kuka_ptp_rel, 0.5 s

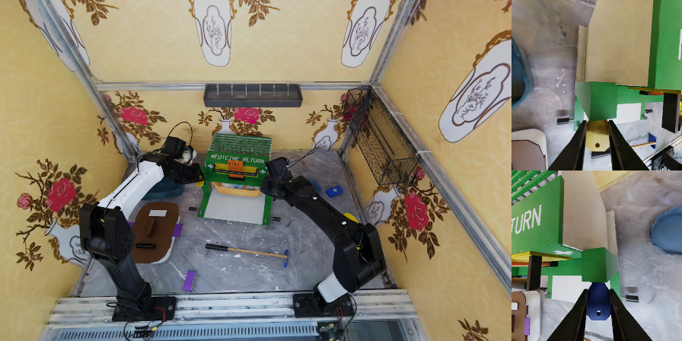R joints 26 89 72 -35 5 41, 382 -135 181, 60 18 -78, -18 -92 -34, 29. L joints -14 106 94 -51 16 -17, 429 149 180, 37 -37 -85, -10 -93 36, 29. Camera -130 -64 895, 64 -2 -77, -2 -100 1

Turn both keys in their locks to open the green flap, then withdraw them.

R: PTP_REL {A1 4.42, A2 5.90, A3 8.63, A4 -6.97, A5 7.06, A6 -2.26}
R: GRIP(0.0)
L: PTP_REL {A1 -5.26, A2 2.13, A3 4.47, A4 -4.43, A5 -8.62, A6 1.44}
L: GRIP(0.0)
